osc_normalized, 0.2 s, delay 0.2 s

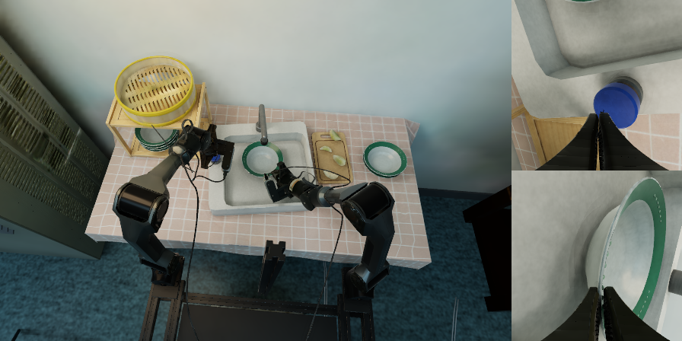R 346 -25 54, 64 51 -58, 46 35 81, 3. L 377 195 141, 41 -7 -91, -90 14 -42, 0. Camera -150 25 1024, 46 2 -89, 7 -100 1

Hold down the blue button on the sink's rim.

[-0.089, -0.049, -0.073, -0.009, 0.097, -0.015, 1.00, -0.189, -0.153, 0.005, -0.068, -0.161, -0.176, 0.48]
